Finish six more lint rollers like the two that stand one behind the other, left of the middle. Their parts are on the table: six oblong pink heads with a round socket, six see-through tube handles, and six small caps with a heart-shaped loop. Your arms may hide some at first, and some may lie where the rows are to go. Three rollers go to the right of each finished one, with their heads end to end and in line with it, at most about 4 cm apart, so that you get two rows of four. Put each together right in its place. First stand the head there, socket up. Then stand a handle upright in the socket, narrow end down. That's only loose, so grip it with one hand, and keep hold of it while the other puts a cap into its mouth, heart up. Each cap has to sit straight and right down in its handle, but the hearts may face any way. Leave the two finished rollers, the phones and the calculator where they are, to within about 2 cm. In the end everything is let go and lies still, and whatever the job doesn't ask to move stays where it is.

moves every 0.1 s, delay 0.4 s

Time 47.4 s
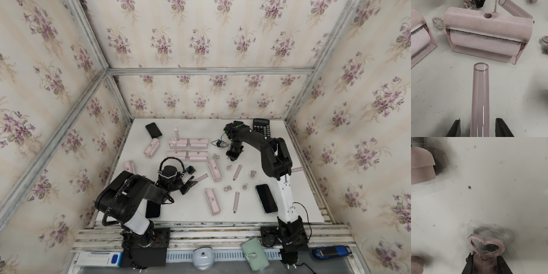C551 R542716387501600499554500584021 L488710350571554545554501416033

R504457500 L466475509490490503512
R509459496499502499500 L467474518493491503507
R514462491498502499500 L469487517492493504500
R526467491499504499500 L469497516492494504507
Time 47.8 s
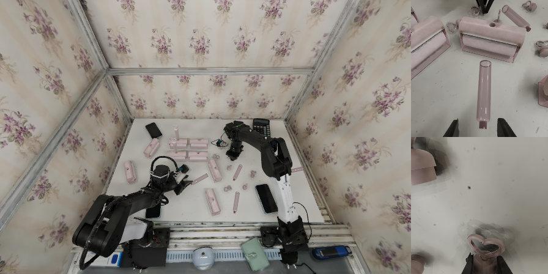C551 R541714388500600500554500584021 L480702348568556548559499419039

R536469493501505500500 L468498520494495503507
R543471493502506500500 L468497523496495502500
R533478493501504500500 L480496516
R531484494501503500500 L481494518500498501507
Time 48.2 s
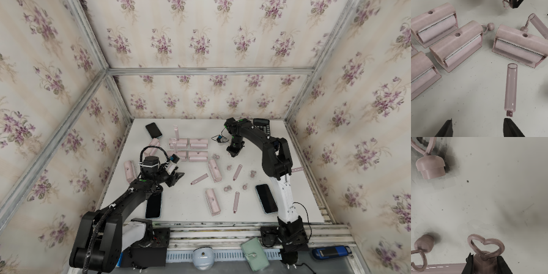C551 R542707389501600498554501584021 L469694355559560554569497428049

R532489493501502500500 L478494521501498501507
R539490491501503500500 L469493529500496502500
R529487495503502500500 L478493522
R531486499504503501500 L479492522501498501506
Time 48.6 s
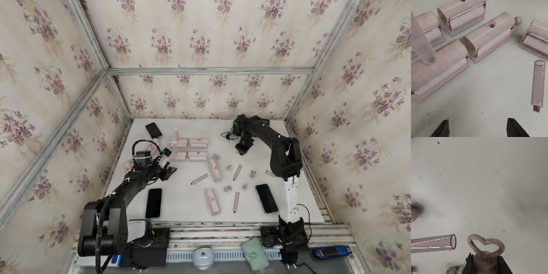C551 R554702388501600499561501579021 L458694361553564555575495434056

R531488499504503501500 L477493522500497501506
R537492496503503500500 L469493528500494502500
R529491496503502500500 L476493522500496502500
R529493497504502500500 L476495522500496502500
